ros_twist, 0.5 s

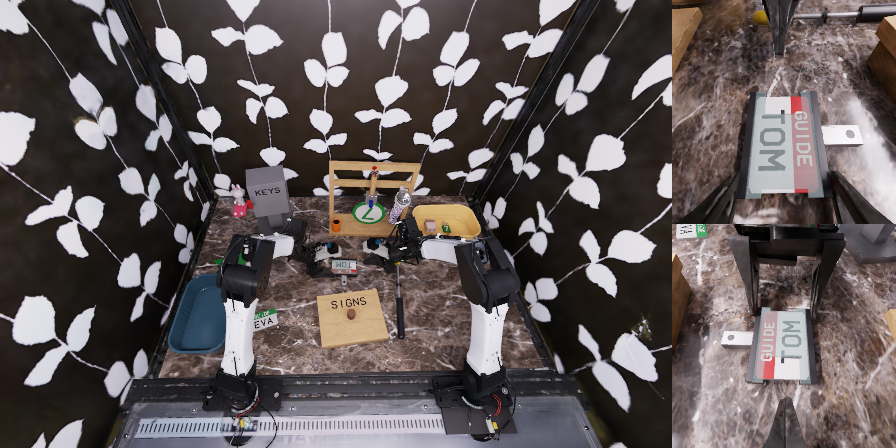R 388 -53 49, 7 82 -56, 100 -3 8, 0. L 392 68 20, 1 -79 -62, -100 4 -7, 69. Camera -131 74 873, 64 -2 -77, -1 -100 1

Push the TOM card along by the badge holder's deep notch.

right_twist: {linear: {x: -0.002, y: 0.001, z: -0.001}, angular: {x: -0.01, y: 0.00, z: 0.01}}
right_gripper: {position: 0.000}
left_twist: {linear: {x: 0.002, y: -0.001, z: 0.002}, angular: {x: 0.00, y: -0.01, z: 0.01}}
left_gripper: {position: 0.058}
